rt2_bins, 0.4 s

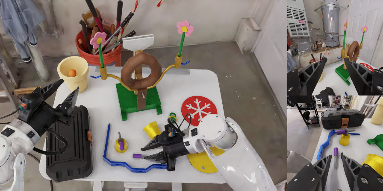R 339 -47 30, 0 77 -63, 100 -1 0, 25. L 432 166 268, 87 -47 -12, -47 -88 3, 54. Camera 7 -15 868, 56 -3 -83, -1 -100 3

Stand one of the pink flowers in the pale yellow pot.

0 128 119 135 128 128 128 181 146 107 159 135 133 94 124
